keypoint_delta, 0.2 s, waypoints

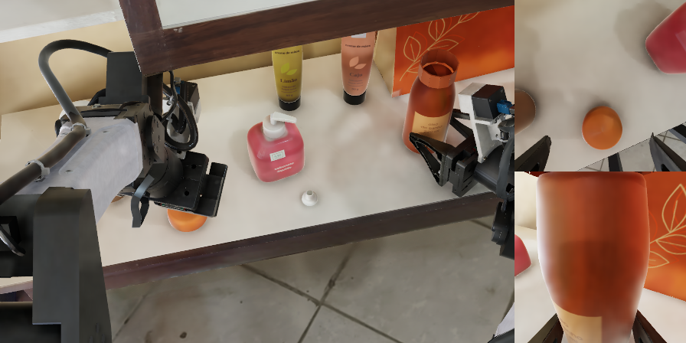R 183 722 554, -65 11 76, 76 2 65, 57. L -149 696 455, 10 93 36, 96 0 -27, 91. Camera 759, -6 82 56, 100 7 0

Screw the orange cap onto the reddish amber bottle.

R500500500531501527470499474 L499522494505501496498501501
